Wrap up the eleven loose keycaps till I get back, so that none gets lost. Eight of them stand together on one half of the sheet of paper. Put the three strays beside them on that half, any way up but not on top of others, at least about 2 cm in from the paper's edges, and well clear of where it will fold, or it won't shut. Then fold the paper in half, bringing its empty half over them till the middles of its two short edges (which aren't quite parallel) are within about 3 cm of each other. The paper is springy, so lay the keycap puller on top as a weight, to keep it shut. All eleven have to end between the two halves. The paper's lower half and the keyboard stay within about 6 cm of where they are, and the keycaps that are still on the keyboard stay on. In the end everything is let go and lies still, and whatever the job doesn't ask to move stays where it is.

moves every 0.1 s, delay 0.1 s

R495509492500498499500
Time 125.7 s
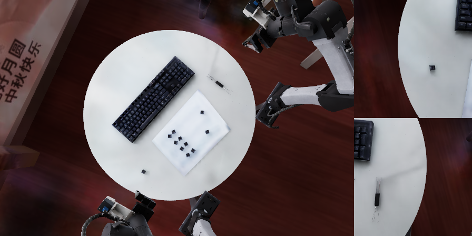C583 R564686345460587528560501580093 L459686201461588528560501580093

R491517483500495499500
R487525475499493499491
R486525472500493500491
R485522474502494501494
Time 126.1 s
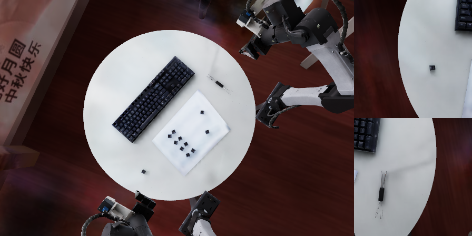C583 R562693339461589523554501584087 L459686201461588528560501580093

R484523475502494501493
R483523476502495501493
R483524477502495501500
R482524477502495501493
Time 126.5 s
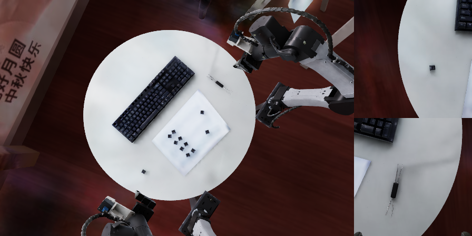C583 R557703328461590518544501590078 L459686201461588528560501580093

R482524477502496501493
R482523477501496501500
R482524477501496501493
R482524477501496501493
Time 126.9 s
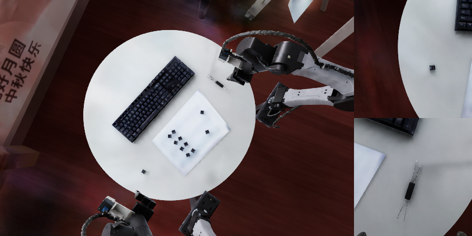C583 R551712319462591514536501593070 L459686201461588528560501580093

R482525476501495501500
R482526476501495501493
R481528476501495500493
R480528476500495500500
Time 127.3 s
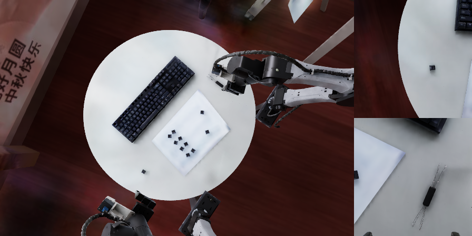C583 R547720311461591511528500596063 L459686201461588528560501580093

R479528476500495500493
R480529476500495500493
R480528475500495500500
R480528475500495500493
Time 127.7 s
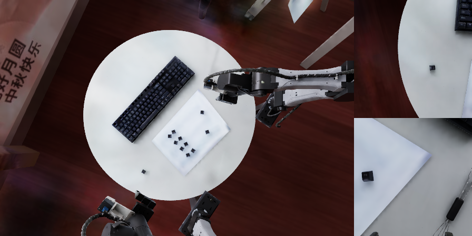C583 R541731301463593506518501598053 L459686201461588528560501580093

R481526477501495501494
R483523480501496501500
R486519484501497501500
R489512491
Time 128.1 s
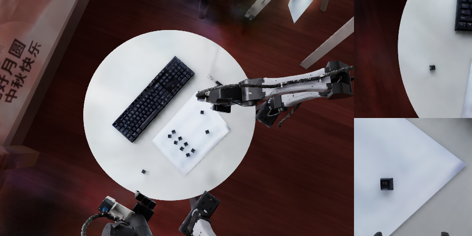C583 R536740293464593503510501599047 L459686201461588528560501580093

R492510493500499501495
R494510493500499500495
R495511492
R497511492501499499500
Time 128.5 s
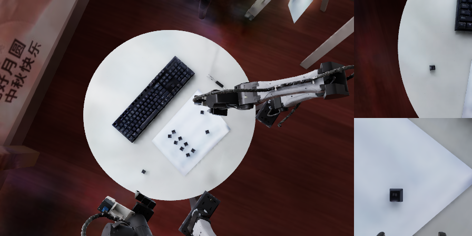C583 R534742291462593502508501600043 L459686201461588528560501580093

R498510494501499499500
R498510495
R498510495501499498500
R499510495
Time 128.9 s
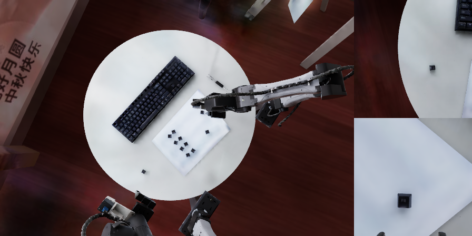C583 R532744288462593501506501600043 L459686201461588528560501580093

R500507497
R500504499
R500503501
R501503501
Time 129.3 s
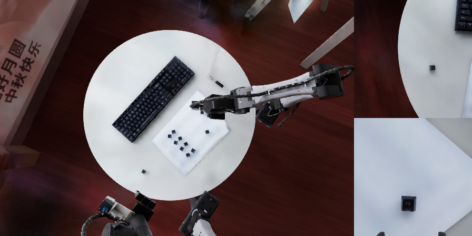C583 R532746287463593501505501600043 L459686201461588528560501580093

R501503501
R501503501
R501502500
hold
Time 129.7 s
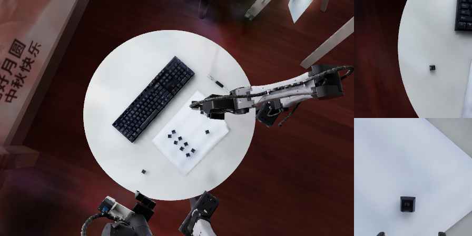C583 R532746287464593502505501600043 L459686201461588528560501580093

hold
hold
hold
R498509499500501500500
R496516498
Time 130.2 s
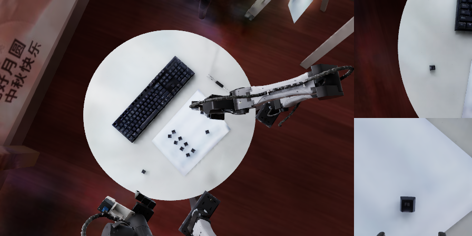C583 R532747287464593502506500600043 L459686201461588528560501580093

R496518497500502500500
R495517497
R493512498499502502500
R493510498499502502500
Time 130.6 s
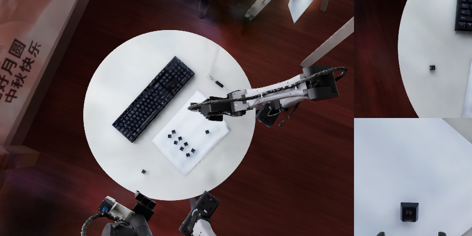C583 R531752286465594503507500600043 L459686201461588528560501580093

R494510499
R496507499
R496506499
R496506500
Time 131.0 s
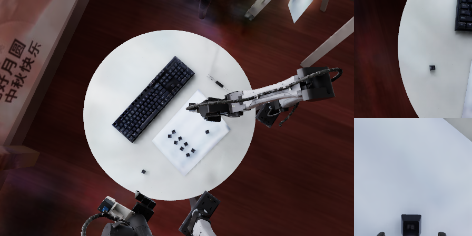C583 R530755286465594503508500600043 L459686201461588528560501580093

R496508500
R497509500
R498506501
R498503501
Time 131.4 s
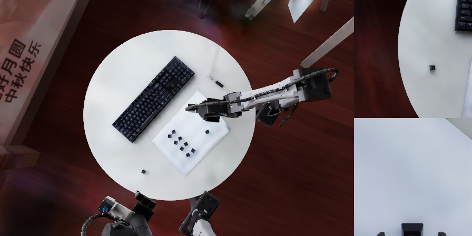C583 R529757285465594503509500600043 L459686201461588528560501580093

R498501501500501501485
R499501501500501501485
R500501501500500500491
hold
